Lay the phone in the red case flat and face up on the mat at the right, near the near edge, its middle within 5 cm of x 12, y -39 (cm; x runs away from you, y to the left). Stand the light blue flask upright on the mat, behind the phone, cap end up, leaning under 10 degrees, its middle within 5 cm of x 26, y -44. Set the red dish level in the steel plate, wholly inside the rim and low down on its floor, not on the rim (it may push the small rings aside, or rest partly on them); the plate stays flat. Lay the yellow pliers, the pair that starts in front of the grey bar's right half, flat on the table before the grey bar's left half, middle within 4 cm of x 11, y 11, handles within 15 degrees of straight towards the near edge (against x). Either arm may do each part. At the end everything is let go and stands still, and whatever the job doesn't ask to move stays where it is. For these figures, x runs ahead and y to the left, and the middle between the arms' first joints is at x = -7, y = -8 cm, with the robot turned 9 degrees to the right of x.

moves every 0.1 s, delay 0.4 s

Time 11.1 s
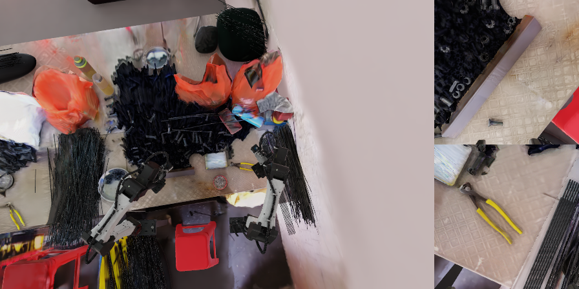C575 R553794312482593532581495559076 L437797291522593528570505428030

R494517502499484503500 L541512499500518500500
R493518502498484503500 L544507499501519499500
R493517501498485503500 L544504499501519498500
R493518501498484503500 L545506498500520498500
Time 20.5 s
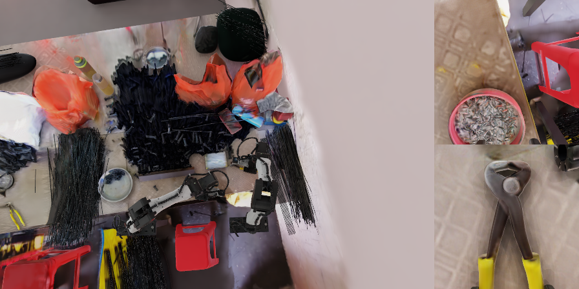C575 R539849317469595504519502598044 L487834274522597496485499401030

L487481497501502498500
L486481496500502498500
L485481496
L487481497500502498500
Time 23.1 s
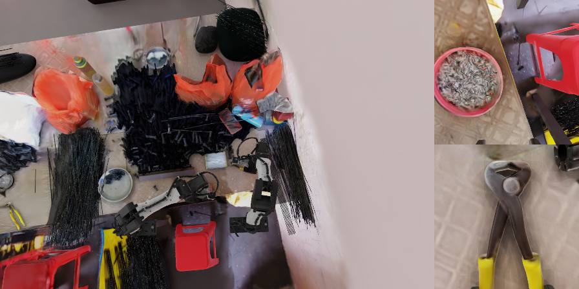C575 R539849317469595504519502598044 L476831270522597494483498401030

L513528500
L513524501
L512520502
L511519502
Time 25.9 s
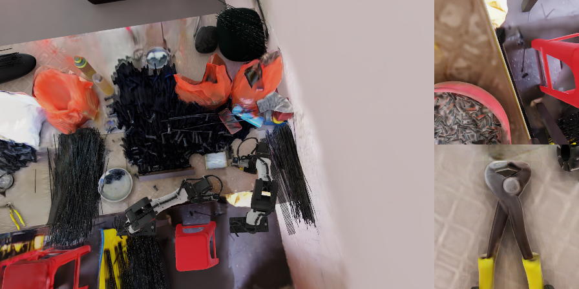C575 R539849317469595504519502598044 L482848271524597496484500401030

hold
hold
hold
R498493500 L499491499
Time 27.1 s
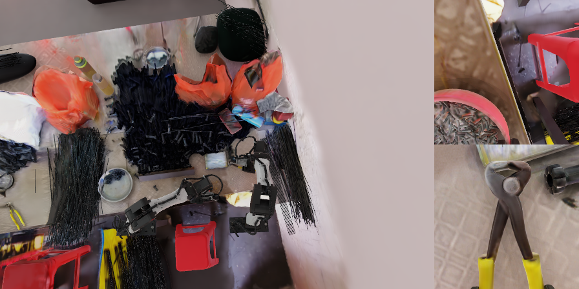C575 R535840318469595507517498598044 L481843270521598495484498401004

R501502492496501500490 L502483500501500497496
R501502493497501500490 L503483501501500497496
R501502494 L505485502501500496496
R501502496 L504490502501500497496
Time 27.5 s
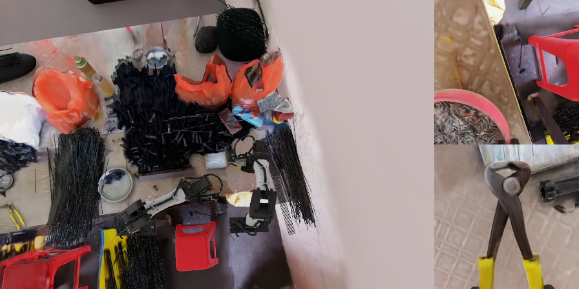C575 R534836317469595507518498598044 L480838270521598495484498401004

R501502497 L502497500
R501502497
R501502497
hold
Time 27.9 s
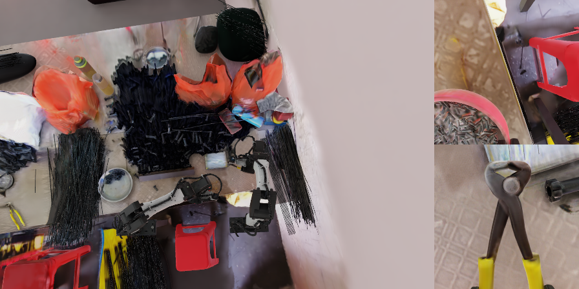C575 R534836316469595505519500598044 L481834270523597496484500401004

hold
hold
hold
hold
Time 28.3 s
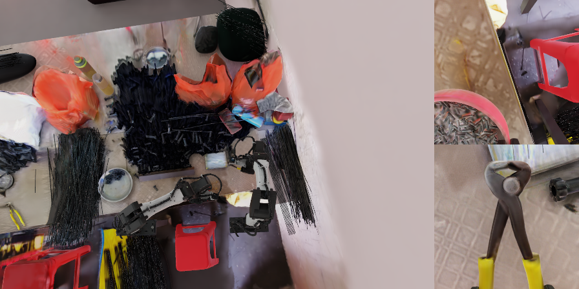C575 R534837315469595504519502598044 L481834270524597497484500401004

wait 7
R494499498499506500490 L485501502500494500496
R487498494499512501490 L470501504500487500496
R487497495499513501490 L466501503500486501496
R482496497500516502490 L463497508501482499496
R479496500501519502490 L463496511502480498496
R479498500501519502490 L461499510502480499496
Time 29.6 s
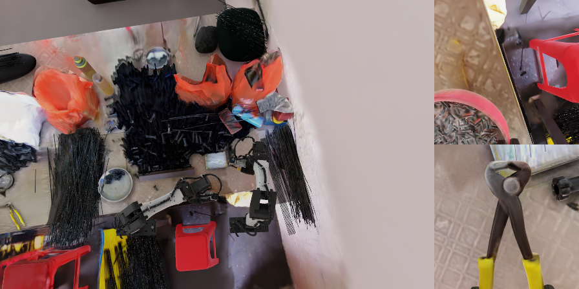C575 R534837314469595504522503598044 L479834269523597496485499401004

R472497498501519502490 L461499511502479500496
R466497499502519502490 L463500511503480500496
R460497496502520502490 L460502511503479501496
R471497502503516502490 L470502510503484501496
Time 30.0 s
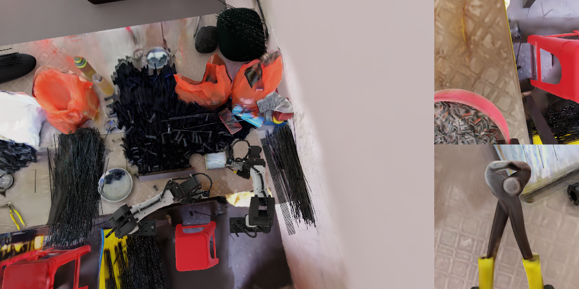C575 R529836309469595505536507593044 L468834270524597497500497400004

R472496504503517502490 L471501510504484501496
R469497505504518502490 L468502509504483501496
R461497500504518502490 L460503509503481502496
R466496503504515502490 L467502509503484502496
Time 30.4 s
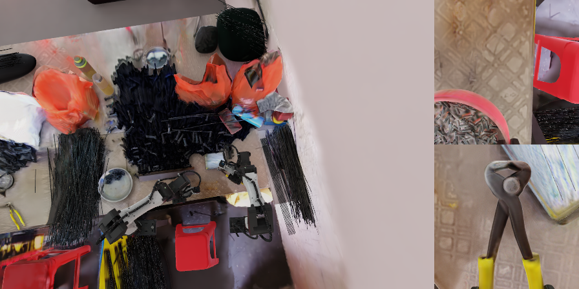C575 R518836302469595506549510587044 L457833272524597501517497402004

R467495505504517503490 L467503509503484502496
R465495506505519502490 L463505506502483503496
R457494502505519503490 L456505506502481503496
R464494505506516503490 L464504505502484503496
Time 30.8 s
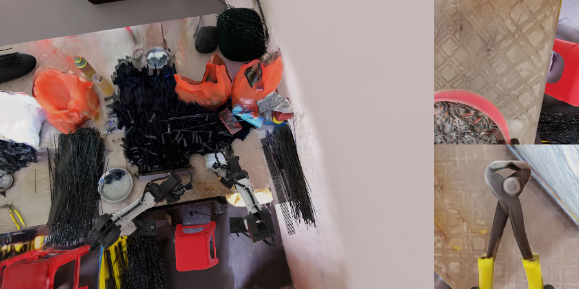C575 R509835297471595508559511580044 L449832274525597505531497405004

R465494507506517504490 L463504503501484504496
R462494507506518504490 L460506501500484504496
R454494504506518504490 L453507500499481504496
R459493508506515504490 L460507498499485504496
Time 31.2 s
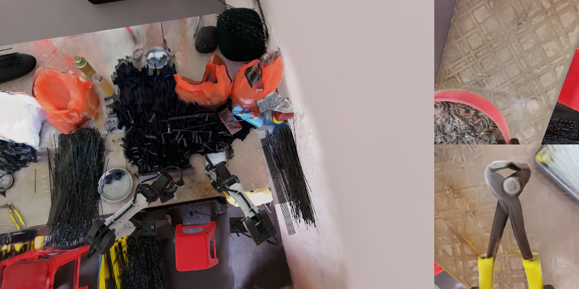C575 R499835292473596509568512572044 L440832277525596510545498411004

R457493512506516504490 L461507496499486505496
R453493514507517504490 L459508495498485505496
R445494510507517505490 L453508496498483505496
R453494511507514505490 L461507495498486504496
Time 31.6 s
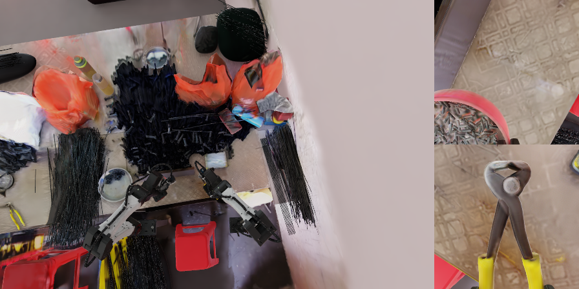C575 R491835287474596511576513564044 L432831279524596515556499417004

R453495512507515506490 L462508493498488504496
R451495512507515505490 L460509492498488504496
R443496508507514505490 L455509491497486504496
R450496509507512505490 L465508491497490503496
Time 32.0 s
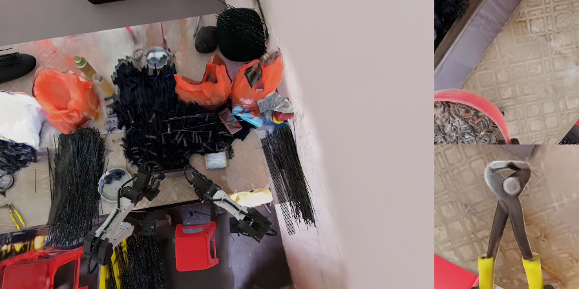C575 R479835283477596513583512554044 L420831282521596519571499430004

R453497508506512505490 L466508490497491503496
R452499508506513504490 L464508489497490502496
R446500505506513504490 L459508489497487502496
R456501504505510503490 L469508489497491501496
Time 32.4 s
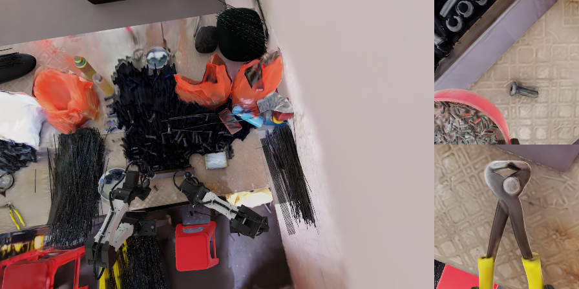C575 R469835281478596516588512547044 L409831283517596523580500441004

R459503503505510502490 L471508489497492500496
R458503504505511500490 L469508488497491500496
R450504502505511500490 L463509489496488500496
R459505501505508501490 L473509490496491499496
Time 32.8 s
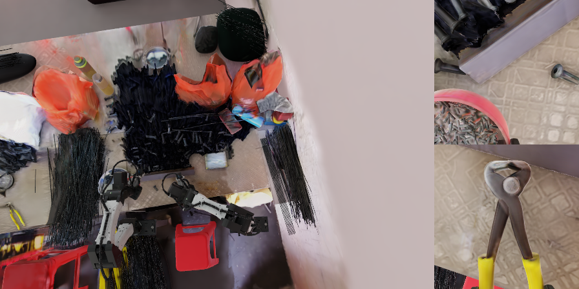C575 R455835279476595519591515538044 L395831284511596525589502455004

R462507501504509500490 L474512491496492499496
R462507501504509499490 L471513494497491499496
R452508501505510500490 L463515495498489499496
R461509500505508500490 L470513498499492500496
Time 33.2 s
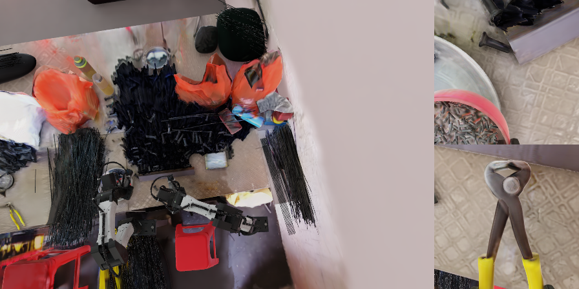C575 R442835276476595520593516532044 L384832283506596526595502468004

R463510499505508499490 L480516502501496501496
R463510500505508498490 L489521504
R457511500505509499490 L491527502
R465512499505508499490 L493527499
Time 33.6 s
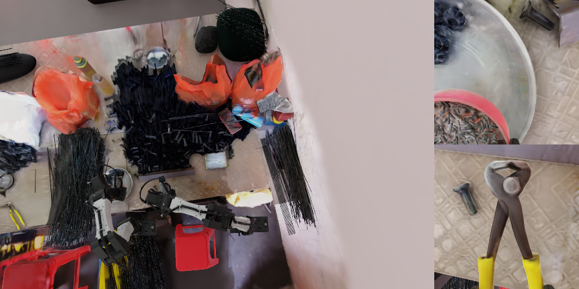C575 R430835274477595521595518526044 L374835280505597522598499481004

R475519499504507497490 L495522499
R482524501505506497490 L497517501
R484527504505505497490 L499515499
R485527504505504497490 L500515497
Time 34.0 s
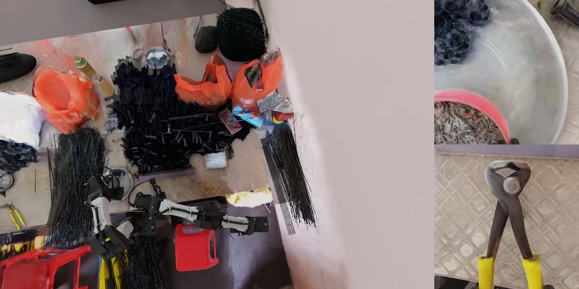C575 R417835271476595522596519520044 L370840281504597523599499483004

R485522504506503498490 L500514497
R486518504506503499490 L501513496
R490517504506502499490 L501511496
R492518505506502499490 L501510495
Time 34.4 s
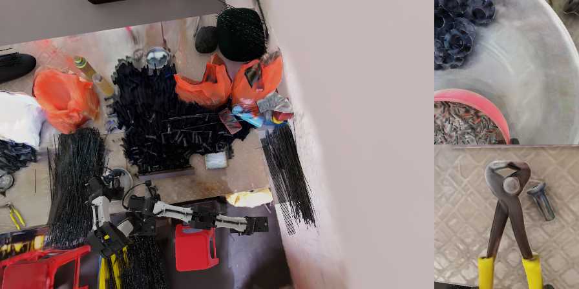C575 R412839269479595522597518515044 L369843282504597524599501483004

R494521506506501499490 L501509495
R494523506506501499490 L502509494
R494523506506501499490 L502510494
R495523506506501499490 L502508495
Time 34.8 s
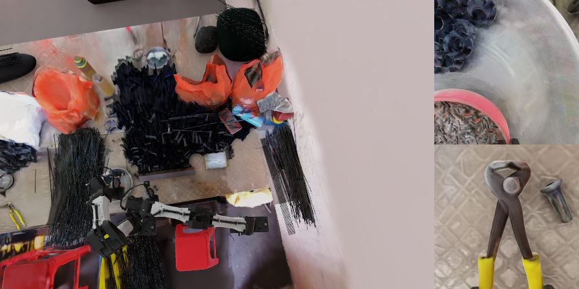C575 R409841269479595522597518514044 L369844282503597525598501483004

R494523506506501499490 L501504498
R493521506506501499490
R492519506506501500490
R492518506506501500490
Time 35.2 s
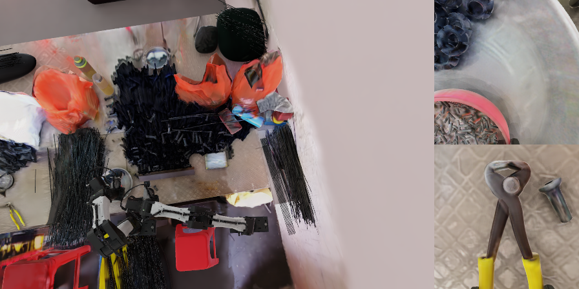C575 R409842269480595522597518514044 L369846281504597524599501483004

R491517506506501500490
R492515506506501501490
R492506505504500502490
R493497504503500503490
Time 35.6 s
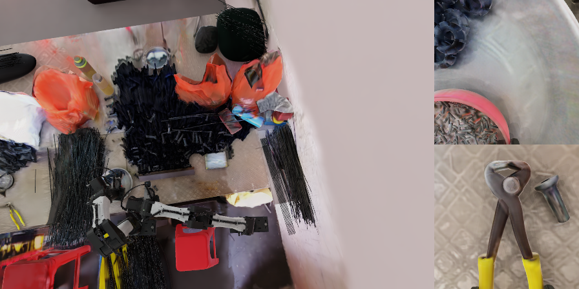C575 R410844269481596522598516514044 L369847281504597524599500483004

R496498503
R499499502
hold
hold
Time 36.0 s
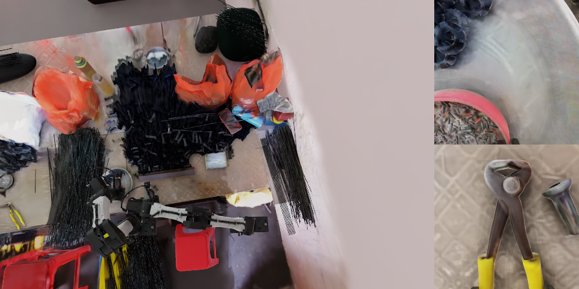C575 R409848269482595526598515514044 L369847281504597524599500483004

hold
hold
R504500499
R508502499
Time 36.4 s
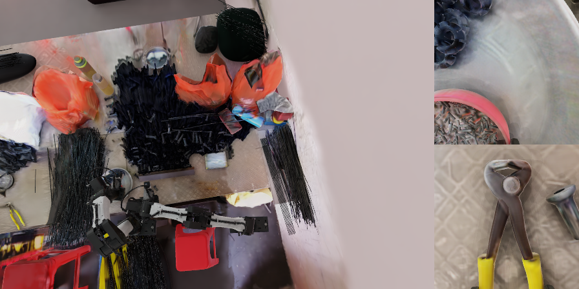C575 R408848270481594528598516514044 L369847281504597524599500483004

R508502499500500500519 L500500499500500500520
R508501498499500499519 L500500499500500500520
R508501498499500498518 L500500499500500500515
R512502498498500496500
R513503498498500495500
R513503498498500495500
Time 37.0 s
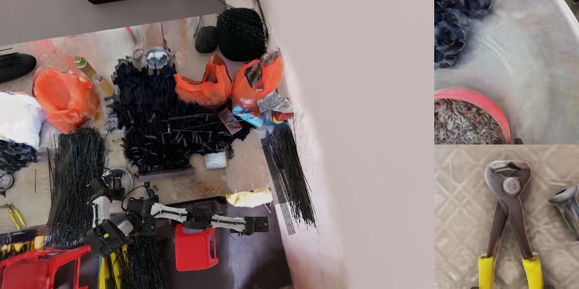C575 R407848270478593528597518514053 L369847281504597524599500483016

R515484499499500495529 L499484497
R516465500499499496529 L499468493
R528450510499498496515 L498446495
R534434520500496498500 L499431498
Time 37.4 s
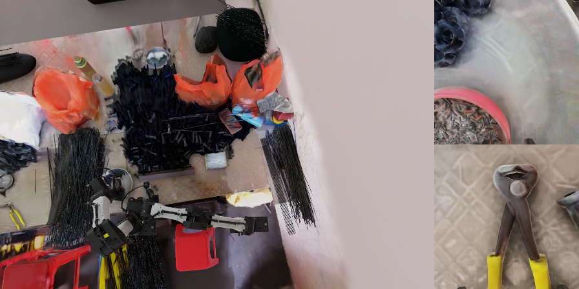C575 R407848270477593529597519514062 L369847281504597524599500483023

R537435528501495500500 L502439497
R537446531501494501500 L507454491497500497500
R536465527501493499500 L509466488495500496500
R525482516500493499500 L508474490496500496500
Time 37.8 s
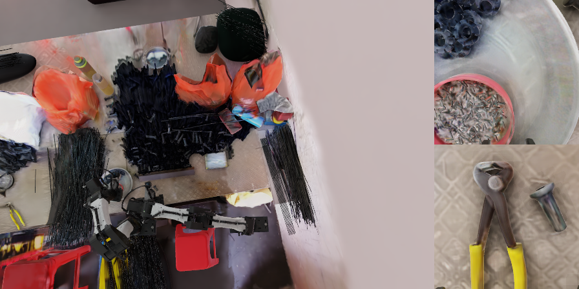C575 R412843271482594528598514515090 L367837281502597526599502483023

R522488515499492500500 L505481494498500498540
R522487517499492502500 L504488495498500499540
R524483523500492504500 L503491497499500500540
R514479521500493507500 L501490499500500500531
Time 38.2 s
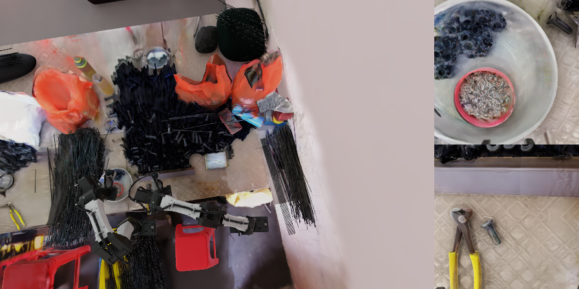C575 R424828280482594531598513516090 L367824281502596526599502483023

R512479522501493508500 L500490500501500501521
R513482521501492507500 L499490501501500501506
R520485523500491506500 L499492501
R514484520500492506500 L500495501
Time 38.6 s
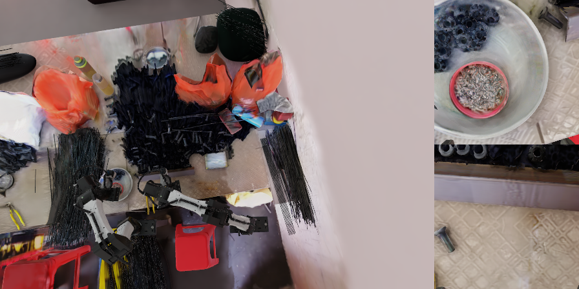C575 R437829287489595529598506520090 L369822279505597523599499483080

R513483521501492507500 L500498500
R514483521502492507500
R519484523501491507500
R513483520501492507500
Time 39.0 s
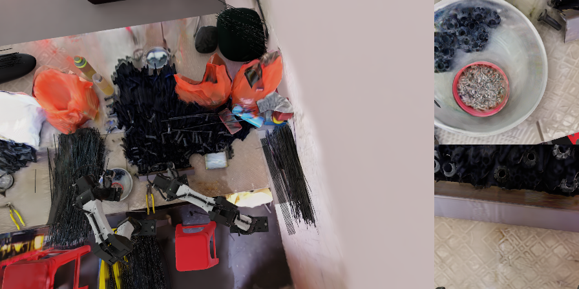C575 R447827295488595529597505523090 L368820279504597524599500483093

R513483523502492507500
R514484522502491507500
R519485524502491507500
R513484521502492507500
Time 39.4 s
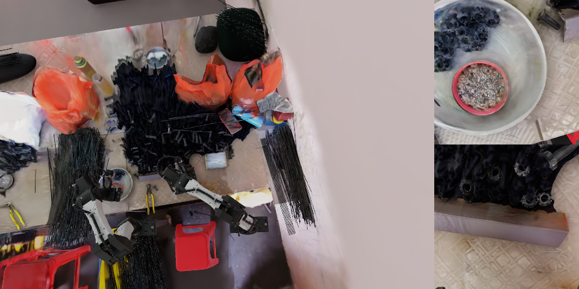C575 R456826302488595529597504526090 L368820279504597524599500483093

R513483523503492507500
R513483523503490507500
R518484525503490506500
R514484522503491507500
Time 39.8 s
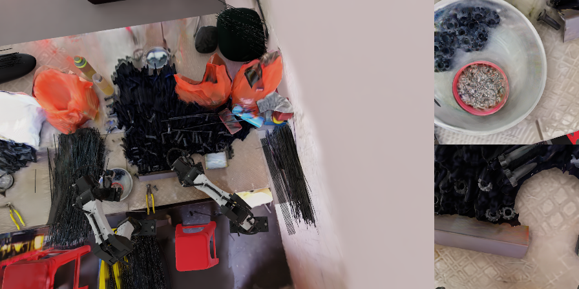C575 R465826308488595529596504528090 L368820279504597524599500483093

R514484523503491507500
R514484523503490507500
R518484527504490507500
R513484523504491507500
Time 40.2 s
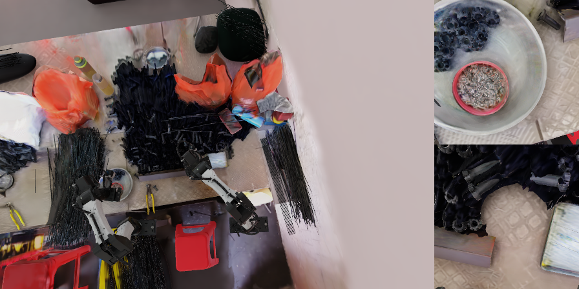C575 R476825316488595529595503531090 L368820279504597524599500483093

R514483524504491506500
R514482525505490506500
R518482528505490507500
R513481526505491507500
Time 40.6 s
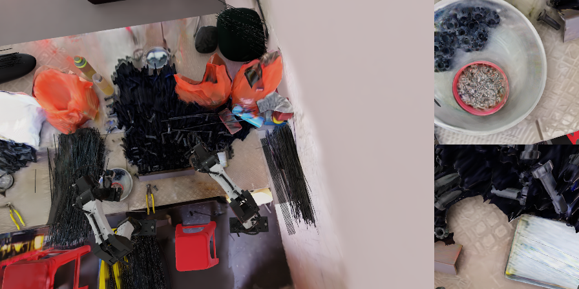C575 R485824324487595528594503534090 L368820279504597524599500483093

R513480528505491507500
R512479530506489507500
R516481533505489506500
R514488527503491505500
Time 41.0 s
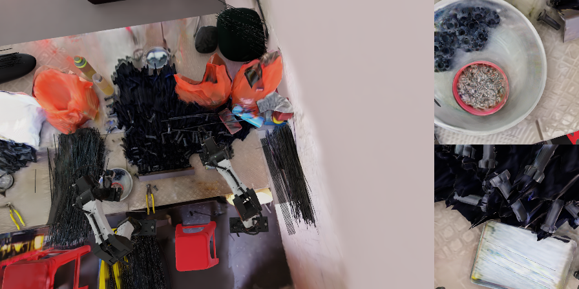C575 R495824330487595528593502536090 L368820279504597524599500483093

R514493525501491504500
R515497524500490504500
R520497527500489504500
R516496524500491504500
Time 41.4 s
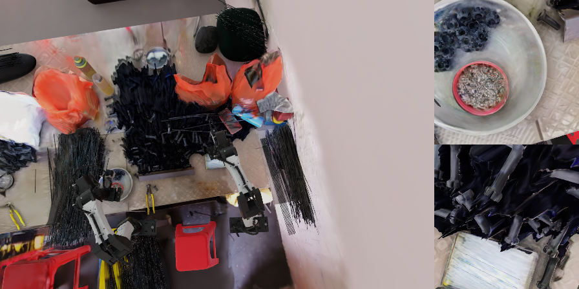C575 R503820337484594532592502540090 L368820279504597524599500483093

R517496524500491504500
R516496524500490504500
R519497526500489504500
R516498522500491504500
